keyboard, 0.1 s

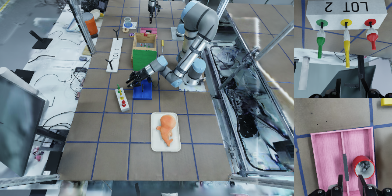R 71 853 1473, 0 100 -2, -11 -2 -99, 24. L -116 790 554, -81 49 -31, 36 0 -93, 33. Camera 1014, 3 87 48, 100 -3 0

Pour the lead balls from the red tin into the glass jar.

R> a1 f7 s3 k2 e6 l1 L> x1
